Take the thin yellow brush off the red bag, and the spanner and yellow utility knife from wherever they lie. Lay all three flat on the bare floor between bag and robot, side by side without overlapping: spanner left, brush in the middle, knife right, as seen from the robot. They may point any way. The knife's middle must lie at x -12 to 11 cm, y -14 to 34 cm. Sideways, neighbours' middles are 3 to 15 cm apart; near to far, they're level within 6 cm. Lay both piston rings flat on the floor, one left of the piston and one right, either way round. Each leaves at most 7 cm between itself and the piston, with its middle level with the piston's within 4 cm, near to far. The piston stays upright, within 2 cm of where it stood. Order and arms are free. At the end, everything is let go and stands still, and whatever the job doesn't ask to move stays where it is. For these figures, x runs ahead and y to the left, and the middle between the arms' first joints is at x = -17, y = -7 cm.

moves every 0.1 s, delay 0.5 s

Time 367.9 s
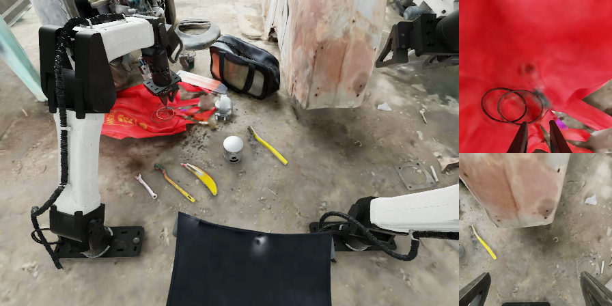C558 R588563346499589545600501500093 L446630386493600502568503573023

L504501501
L503501501
L502501501
L502501501
L502500501
L502500501
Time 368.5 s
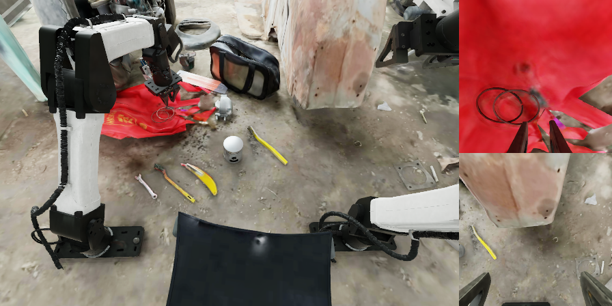C558 R588563346499589545600501500093 L447630386495600503569501572023

L502503501
L502506501500499500500
L503508501
L503511499500498500500
L503512499
L504511499500497500500
L504509502501497499500
L504510502501497499500
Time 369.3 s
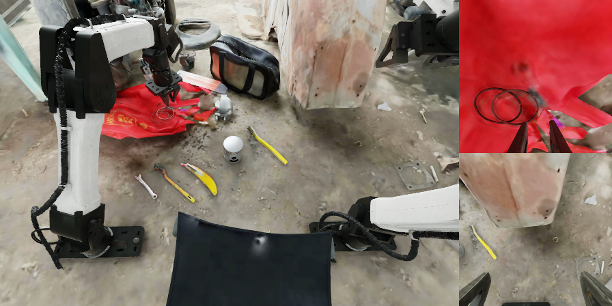C558 R588563346499589545600501500093 L447631387496600503569501572023

L503510501
L503511500
L503511500
L503510501
